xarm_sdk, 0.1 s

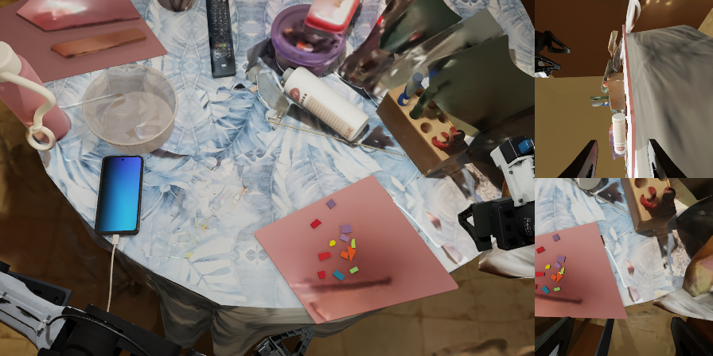R 319 -323 203, 36 22 -91, 51 -86 -1, 91. L 88 -115 14, 81 -58 -3, -1 4 -100, 45. Camera -2 -6 856, 38 4 -92, 28 -96 8
right.set_servo_cartesian([319.5, -323.0, 202.8, -179.3, -24.8, 30.2])
right.set_gripper_position(837)
left.set_servo_cartesian([87.6, -115.3, 13.9, -91.9, 1.2, -125.6])
left.set_gripper_position(418)

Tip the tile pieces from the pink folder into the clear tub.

right.set_servo_cartesian([319.5, -323.0, 202.8, -179.3, -24.7, 30.2])
right.set_gripper_position(850)
left.set_servo_cartesian([97.1, -121.6, 10.6, -91.9, 1.2, -126.7])
left.set_gripper_position(357)
